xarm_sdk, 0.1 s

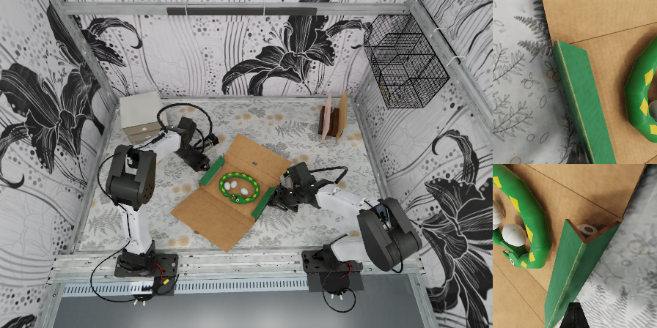R 200 -114 35, 10 61 -78, -21 -76 -62, 0. L 354 126 34, -2 -47 -88, -74 -59 33, 0. Camera -151 1 936, 50 -3 -87, -3 -100 2
right.set_servo_cartesian([199.9, -114.3, 35.3, -141.7, 3.2, -13.1])
right.set_gripper_position(0)
left.set_servo_cartesian([353.5, 125.7, 33.8, 159.6, -19.2, -44.5])
left.set_gripper_position(0)

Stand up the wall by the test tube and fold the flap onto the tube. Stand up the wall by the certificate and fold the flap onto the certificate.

right.set_servo_cartesian([199.7, -114.4, 35.2, -141.7, 3.2, -13.1])
left.set_servo_cartesian([350.8, 118.6, 37.7, 157.4, -20.0, -44.1])
